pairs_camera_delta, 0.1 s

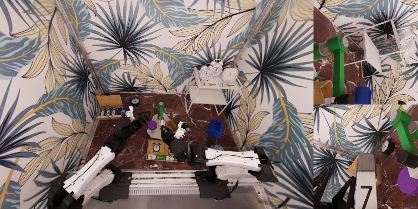R 40 135 665, -42 -58 70, 45 54 71, 20. L -60 65 707, 59 -50 64, 42 -49 -77, 58. Camera 887, 3 -62 -79

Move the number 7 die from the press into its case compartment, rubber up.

R: position x=-4 y=-38 z=+1 rotation rx=-2.4 ry=-20.4 rz=+4.4 grip=-14 | L: position x=+37 y=+23 z=-43 rotation rx=-4.9 ry=+14.8 rz=-13.9 grip=+1
